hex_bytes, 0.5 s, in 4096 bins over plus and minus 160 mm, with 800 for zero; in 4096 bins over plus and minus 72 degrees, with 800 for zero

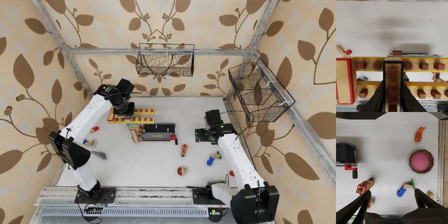R 209 689 378, 1 91 40, 100 -1 0, 93. L -224 613 482, 0 94 34, 100 0 0, 31. Camera 867, 0 78 63, 100 0 0

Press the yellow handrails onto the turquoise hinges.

8008008008008008000007537CD90B83C78B81BED9
